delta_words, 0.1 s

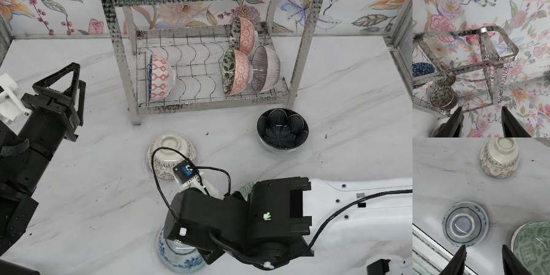R 1 585 246, -28 83 49, 80 -8 60, 43. L -213 427 424, 31 -14 94, 12 -98 -18, 46. Camera 708, 0 81 58, 100 0 0

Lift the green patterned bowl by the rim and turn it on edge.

R right 44 down 10 near 1 cw 1 tipright 7 close 2 L right 0 tipaway 0
